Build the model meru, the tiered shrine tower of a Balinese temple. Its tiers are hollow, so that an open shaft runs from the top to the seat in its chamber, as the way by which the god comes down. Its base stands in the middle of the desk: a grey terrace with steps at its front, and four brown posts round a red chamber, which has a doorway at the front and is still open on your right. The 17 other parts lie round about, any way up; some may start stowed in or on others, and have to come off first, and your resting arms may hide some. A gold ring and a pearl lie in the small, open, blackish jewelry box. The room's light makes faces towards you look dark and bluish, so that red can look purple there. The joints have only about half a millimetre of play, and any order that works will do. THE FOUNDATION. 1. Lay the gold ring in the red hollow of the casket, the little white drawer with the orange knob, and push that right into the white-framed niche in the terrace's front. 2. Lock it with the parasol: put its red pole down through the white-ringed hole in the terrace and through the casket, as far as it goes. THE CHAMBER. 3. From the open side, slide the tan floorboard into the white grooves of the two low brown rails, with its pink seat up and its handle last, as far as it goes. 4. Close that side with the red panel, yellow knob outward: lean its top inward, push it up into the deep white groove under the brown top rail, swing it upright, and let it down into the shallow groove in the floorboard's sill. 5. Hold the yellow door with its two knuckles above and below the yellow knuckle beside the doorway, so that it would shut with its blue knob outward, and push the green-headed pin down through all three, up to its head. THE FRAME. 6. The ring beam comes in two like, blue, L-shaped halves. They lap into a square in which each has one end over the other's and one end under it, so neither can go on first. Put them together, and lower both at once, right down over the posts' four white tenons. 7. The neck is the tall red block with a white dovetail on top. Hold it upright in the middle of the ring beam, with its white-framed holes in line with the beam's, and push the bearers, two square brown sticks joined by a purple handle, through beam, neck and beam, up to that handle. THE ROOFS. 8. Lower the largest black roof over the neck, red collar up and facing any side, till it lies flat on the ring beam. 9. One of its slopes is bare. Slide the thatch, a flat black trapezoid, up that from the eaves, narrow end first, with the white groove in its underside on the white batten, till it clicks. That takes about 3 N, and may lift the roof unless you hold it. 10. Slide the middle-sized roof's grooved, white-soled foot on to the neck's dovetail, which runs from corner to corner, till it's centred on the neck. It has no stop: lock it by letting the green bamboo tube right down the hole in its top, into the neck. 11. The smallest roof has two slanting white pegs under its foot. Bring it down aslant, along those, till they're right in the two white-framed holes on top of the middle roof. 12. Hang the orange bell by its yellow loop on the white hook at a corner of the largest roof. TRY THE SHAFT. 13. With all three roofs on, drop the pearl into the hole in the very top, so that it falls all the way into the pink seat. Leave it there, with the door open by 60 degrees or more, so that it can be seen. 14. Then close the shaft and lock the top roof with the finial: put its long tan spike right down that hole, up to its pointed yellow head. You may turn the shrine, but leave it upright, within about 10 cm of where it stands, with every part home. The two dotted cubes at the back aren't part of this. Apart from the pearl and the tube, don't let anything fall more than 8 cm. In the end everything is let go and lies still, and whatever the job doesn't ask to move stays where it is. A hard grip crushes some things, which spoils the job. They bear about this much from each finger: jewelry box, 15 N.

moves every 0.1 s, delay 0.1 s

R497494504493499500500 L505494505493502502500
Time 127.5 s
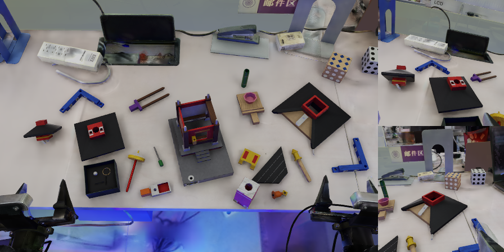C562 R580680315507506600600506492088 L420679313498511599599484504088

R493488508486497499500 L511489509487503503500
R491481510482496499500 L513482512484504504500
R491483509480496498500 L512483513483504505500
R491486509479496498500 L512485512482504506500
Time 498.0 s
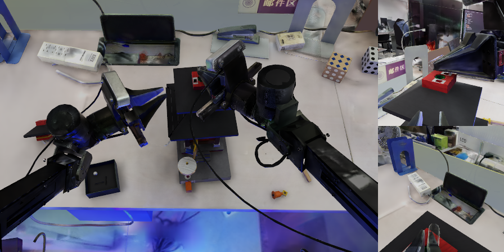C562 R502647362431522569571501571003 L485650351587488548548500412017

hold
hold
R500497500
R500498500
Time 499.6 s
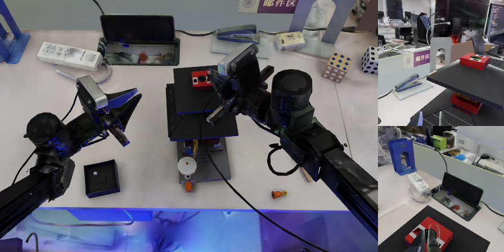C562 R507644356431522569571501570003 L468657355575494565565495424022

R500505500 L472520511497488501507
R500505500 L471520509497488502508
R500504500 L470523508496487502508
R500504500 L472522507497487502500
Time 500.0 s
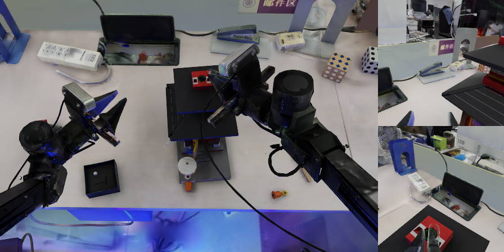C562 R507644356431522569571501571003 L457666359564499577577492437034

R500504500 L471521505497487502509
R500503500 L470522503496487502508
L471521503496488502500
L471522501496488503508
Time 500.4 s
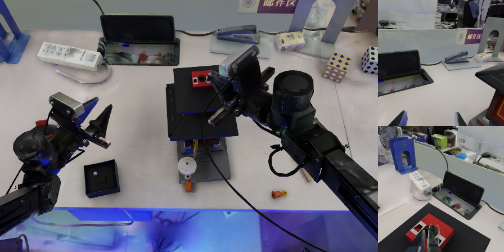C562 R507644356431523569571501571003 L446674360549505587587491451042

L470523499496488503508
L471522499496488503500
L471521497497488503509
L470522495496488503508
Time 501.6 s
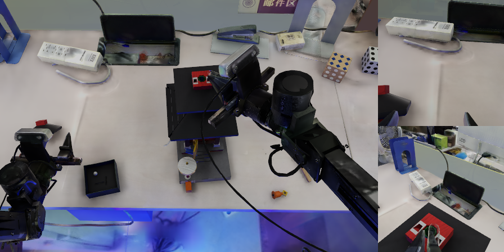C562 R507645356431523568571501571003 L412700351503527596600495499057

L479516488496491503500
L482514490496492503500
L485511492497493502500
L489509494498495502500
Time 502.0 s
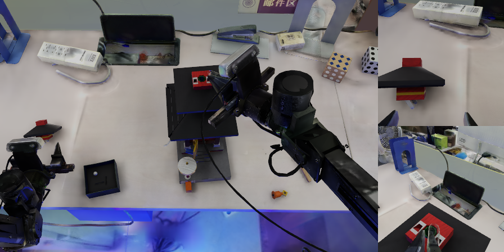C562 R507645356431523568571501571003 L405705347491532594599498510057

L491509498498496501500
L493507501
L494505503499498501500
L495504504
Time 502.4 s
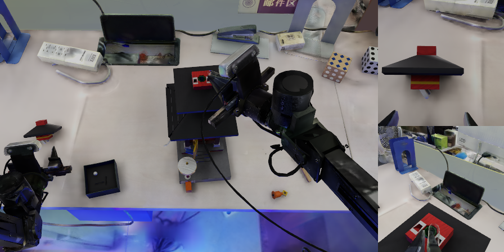C562 R507645356431523568571501571003 L402708347487535593599499514057

L495505504499498501500
L495506503
L496504502
L498502501
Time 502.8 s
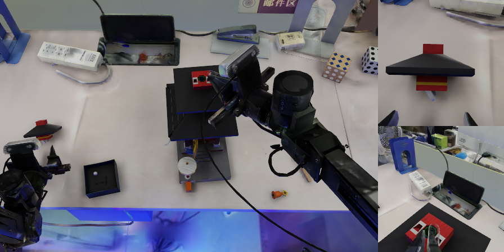C562 R507645356431523568571501571003 L400710348485536592599500517057

hold
hold
hold
hold
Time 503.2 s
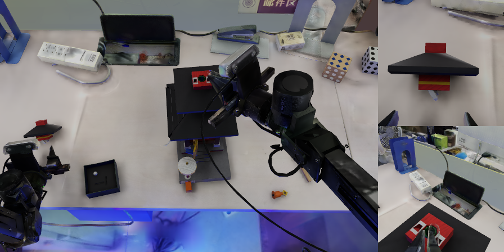C562 R507645356431523568571501571003 L400710348485536592599500517057

hold
hold
L500504510
L499506517
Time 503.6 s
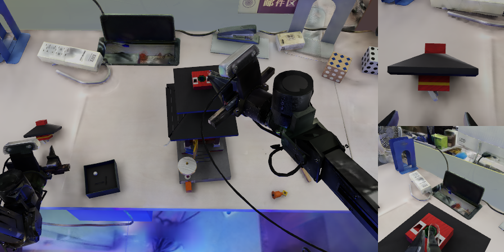C562 R507645356431523568571501571003 L399710350485536592599500516057

L499506518
L499503510
L499503508
L498504509
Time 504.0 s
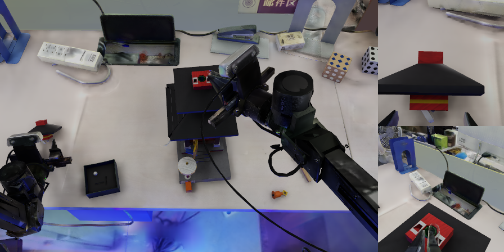C562 R507645356431523568571501571003 L399712355485535592599500515057

L499504509
L499503507
L499502504
L499502504
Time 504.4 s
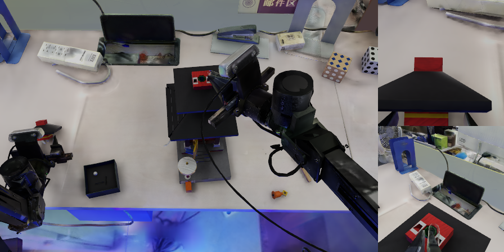C562 R507645356431523568571501571003 L399713358485536592599501515057

L499502506
L499503507
L499503504
L499502501
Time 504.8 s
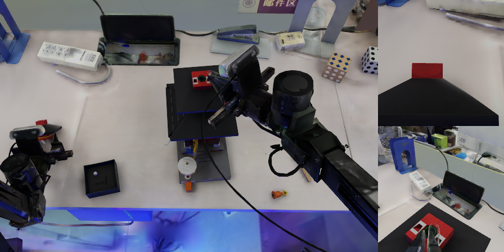C562 R507645356431523568571501571003 L398714360485535592599501515057

hold
L500501500500499500465
L500501500500499500465
L500500500500499500478
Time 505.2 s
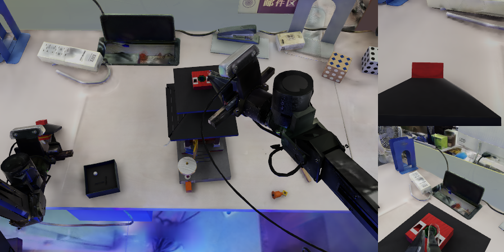C562 R507645356431523568571501571003 L398714360485535592599501516032

L500500500500500500491
L500500500500500500491
L500500500500500500491
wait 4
R503495495496501502500
R505491491492501504500
R503493490486502507500
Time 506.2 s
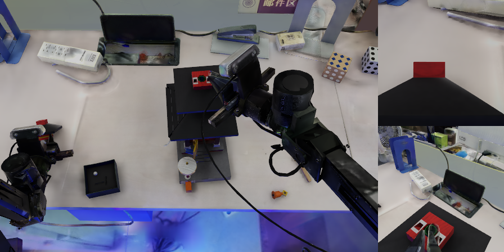C562 R508643355431525568571505570003 L398714360485535592599501516032

R499498492482503509500
R496505493480504509500
R494507493479504510500
R495508494479505509500
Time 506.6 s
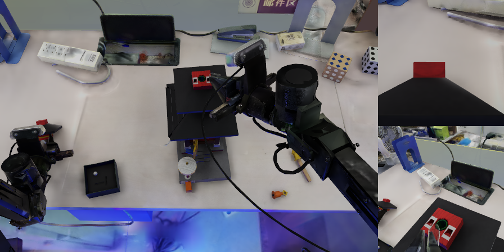C562 R507643352430531565572528564003 L398714360485535592599501516032

R496508494479505509500
R496507493480506508507 L500489501
R495507493479506508507 L499479503
R496507494482506507512 L499468504
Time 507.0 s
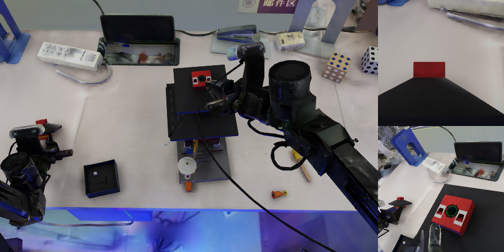C562 R505644350431540560571550549009 L398710361485535592599501516032

R498507495484506506509 L500465503
R498506495486505505505 L500465502
R498505495486505505509 L504466502499502502490
R497505495486506505509 L508467502498503503490
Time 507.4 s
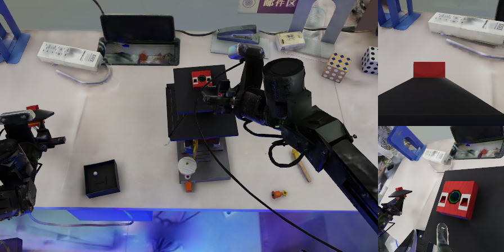C562 R504646348431545557570563534021 L398695362485534593599501516032

R497506494486506504505 L510466502498503504490
R499504496491504503500 L507479501499502503490
R500505497491504502509 L511482504499503505490
R499504496490505503509 L516477507499505507490
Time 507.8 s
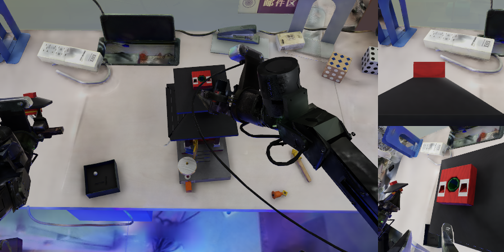C562 R504647347432549554568570522029 L401686363486534593599505513032

R498505494488506504505 L520466510501507509490
R499504496491504503500 L513478506501504506490
R499504496490505502509 L517485502500505507490
R498504495488506503509 L526484502501507510490
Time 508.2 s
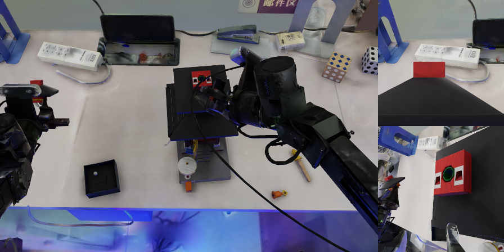C562 R503648345433553552566575509038 L408677365490532594599514506032

R499505494487506503505 L530478503502508511490
R499506494487507503509 L531482499503508512490
R499506493486507503508 L532486495503508513490
R499506493487507503505 L529490495503507512490
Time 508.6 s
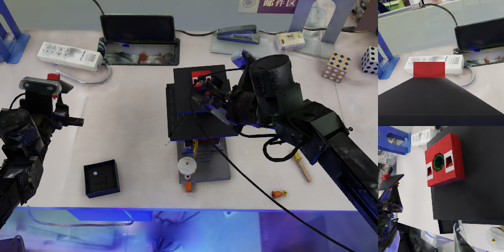C562 R502649343434558548562578492050 L420671365497528596596527495032

R500506493487507503509 L530491493503507512490
R499506492486508503509 L532491490504508513490
R499505493487507502505 L528490491505507512490
R500505493487508502509 L529491489505507512490
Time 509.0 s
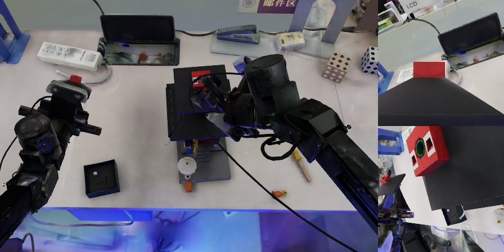C562 R501650340435562544558578475059 L433669362504525597590541485032

R500506492486509502509 L531492486506507512490
R500506492487508502505 L528493487505507511490
R501506492487508501510 L527493486506507511490
R501505492486509501509 L528494483507507512490
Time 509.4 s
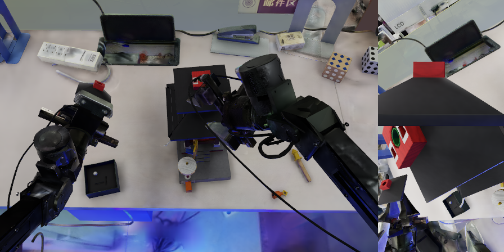C562 R501651338437567540552574457071 L444668357510521597581555480032

R500505492488508501505 L526494483506507511490
R501506492487509501509 L525494482506507511490
R501506491486510501509 L526495479507507512490
R502506491488509500505 L524497480507507510490
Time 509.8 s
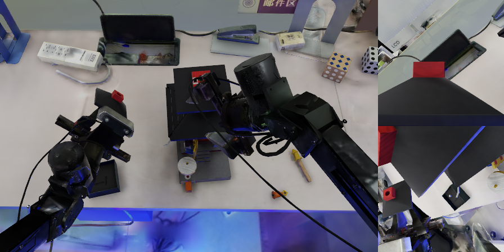C562 R501652335439571535545567441084 L455667349518516597570567476032

R502506491488509500500 L523497479508507510490
R502506491486510500500 L524496476508507511490
R502505491488509500500 L521496479507506510490
R502506490487509499500 L520496478508506510490
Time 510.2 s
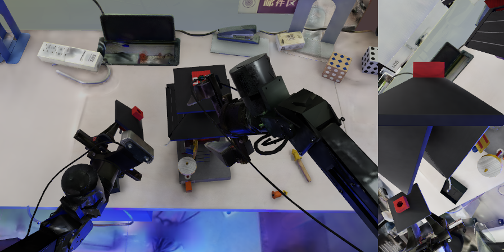C562 R501653332442575531537558427084 L465667340527512596558577475032

R502505490486510499500 L521498474509507511490
R503506491488509499500 L518497477508506509490
R504506490488510499500 L518497477509506509490
R503506488486511498500 L519498474510507511490
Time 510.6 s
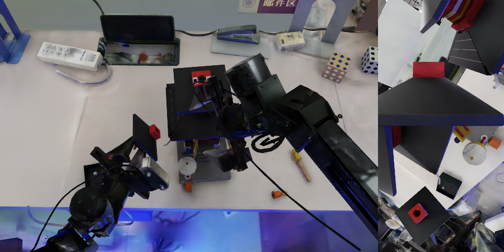C562 R501653329444579526528547416084 L472668331533507594546586478032

R502505490488510498500 L516497479508506509490
R504506489488511497500 L517496479510506509490
R505506488486512497500 L521497476511507510490
R504506490489509497500 L517498482509506508490
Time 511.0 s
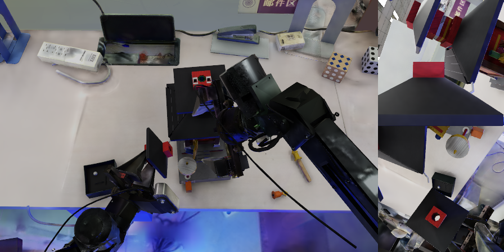C562 R502654325448583520517534407084 L480668322543501590531594484032

R504506490488510497500 L520497490509505508490
R503506490488510497500 L526498494510505508490
R504506490489510496500 L527496494509506507490
R504506490490509496500 L521494499508504504490
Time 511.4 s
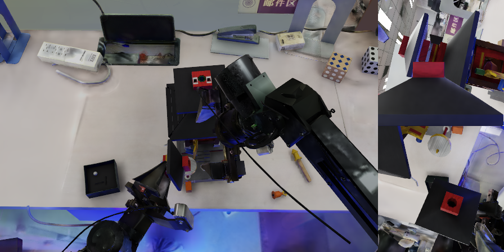C562 R502655322452586515507521402084 L489669318549498587520598491032

R504506491491508495500 L518496502507504503490
R504506492491506495500 L516498502505503503490
R504506493492505496500 L514496501504503501490
R504506494494504496500 L511496501504502501490
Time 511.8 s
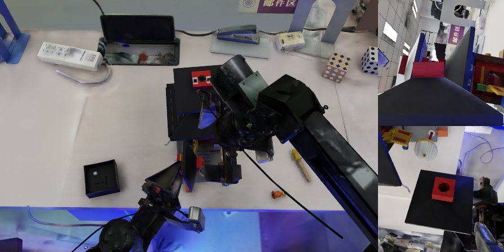C562 R502655320456589510500512401084 L494669320552495585516599496032

R503504495495503497500 L509497500503502501490
R502507495494503496500 L506497499
R501509495493502494500 L503497499
R501511494491502493500 L502497499
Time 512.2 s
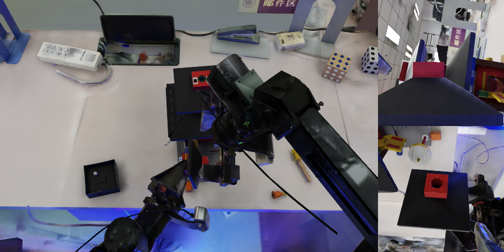C562 R502657320459591507497506400084 L496669320553494585514599498032

R502511494492502493500 L502497499
R503507494495501495500 L502497499
R503504495497501496500 L502497499
R504503497498501497500 L502498499
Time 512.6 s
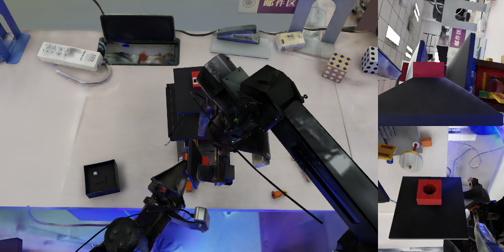C562 R501658319463593502496500400084 L496669320553494585514599498032

R504503497499501497500 L501498500
R504503498
R503503498
R502502498
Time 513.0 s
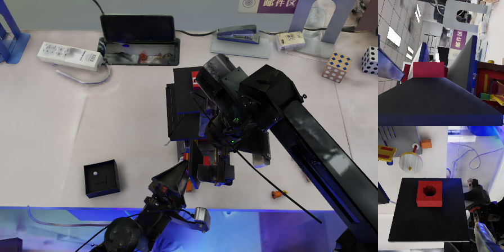C562 R502659319464593502496500400084 L497669320554493584515599499032

R502502498
R501501499
hold
hold
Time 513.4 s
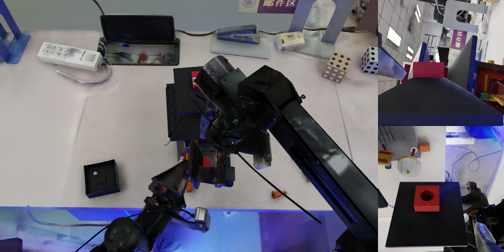C562 R502659318465594501495500400084 L497669320554493584515599499032

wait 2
R497509501
R494517502499501500500
R493518503
R495508503
R495506502
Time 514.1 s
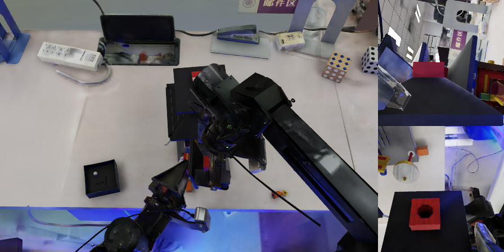C562 R501665319466594500495498400084 L497669320554493584515599499032

R495507501
R496508501
R496507501
R497503501
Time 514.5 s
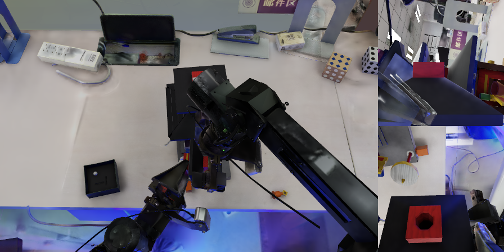C562 R500668319466594500495498400084 L497669320554493584515599499032

R497503501
R497505501
R497507501
R498504501
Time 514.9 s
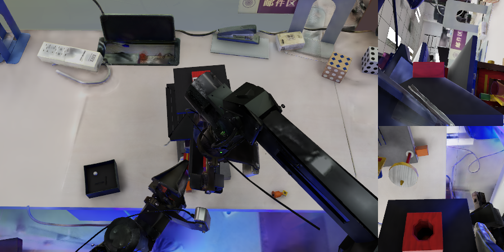C562 R499671319466594500495498400084 L497669320554493584515599499032

hold
hold
R499499500501501500482
R499499500501501500482
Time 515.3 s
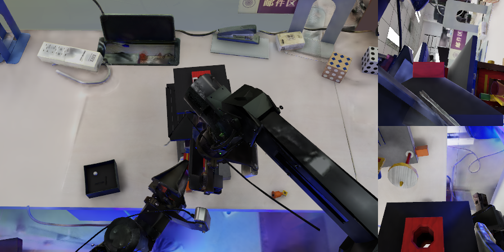C562 R498671319466594500494498400078 L497669320553493584515599499032

R500499500500500501490
R499500501500500501490
R499500501500500501490
hold
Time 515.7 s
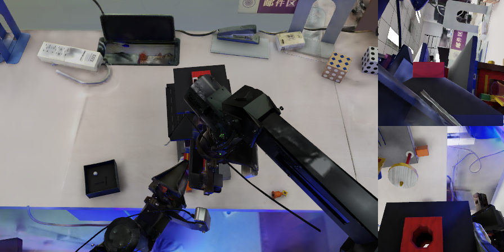C562 R499671319466594501494499400077 L497669320554493584515599499032

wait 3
L500500500500500500514
L500500500500500499512
L500500500500500499508
R501500498
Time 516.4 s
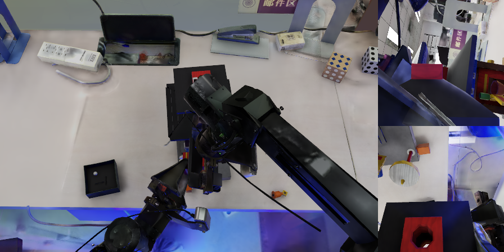C562 R498671319465594501494499400077 L497669320553493584515599499042

R501500498
hold
hold
hold
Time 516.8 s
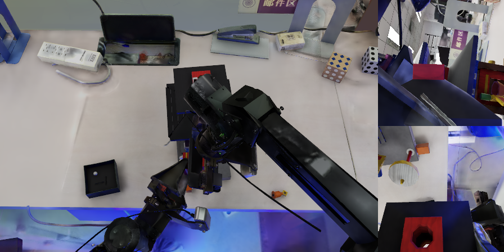C562 R498671319465594501494499400077 L497668320553493584515599499042

hold
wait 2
R505499502505496498490
R509497505510491497490
R512495508514487496490
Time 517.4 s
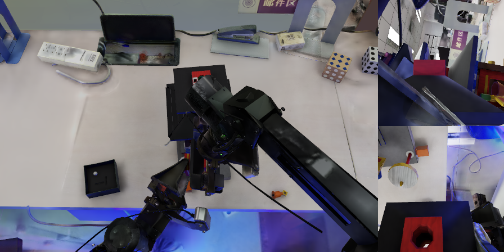C562 R500670319467594503498503400077 L497669320553493584515599499042

R512495509516485495490
R513495509516484494490
R513494510516484493490
R514494510516484493490
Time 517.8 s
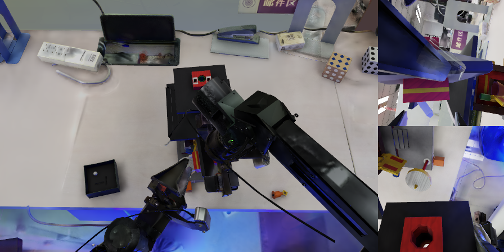C562 R504668321470595513518519404077 L497669320553493584515599499042

R514494510516484492490
R514494510515485492490 L494501490
R514494510515485492490 L488502480
R514493511515485491490 L483491479499500498500
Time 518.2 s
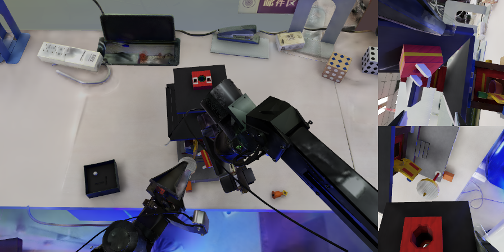C562 R510666322475594524539532414077 L495670316554493584515599498042

R514491511516485490490 L481480482499500495500
R513491511515486490490 L488479503498502491500
R511491511514487491490 L495484523496503489500
R508493510511490493490 L500487524496504490500
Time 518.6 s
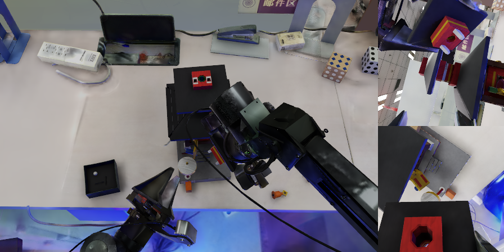C562 R515663325479591535557540428077 L490662316555488583526596496042

R506492511511491494490 L499486524497505488500
R505490513512491494490 L497486528497506488500
R504488514512491495490 L496483528498506487500
R498481520514491498490 L495483525499506488500
